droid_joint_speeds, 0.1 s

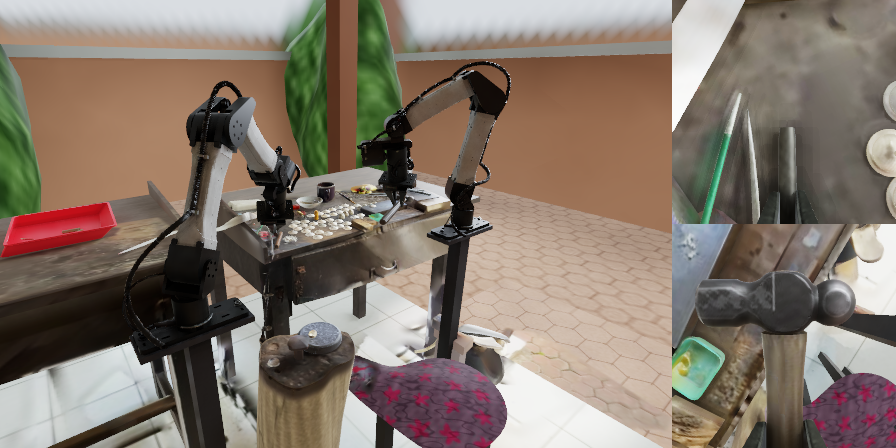R joints 52 79 49 -67 16 113, 151 -286 74, 15 -26 -95, -87 -49 -1, 20. L joints -52 120 75 -14 -17 -23, 338 43 15, 53 -21 -82, -41 -91 -3, 9. Camera -670 569 452, 75 -56 -36, -60 -80 0

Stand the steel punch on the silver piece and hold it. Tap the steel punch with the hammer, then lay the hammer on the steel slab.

[0.00, 0.00, 0.00, 0.00, 0.00, 0.00, 1.00, 0.01, 0.01, 0.00, 0.02, 0.00, 0.01, 1.00]
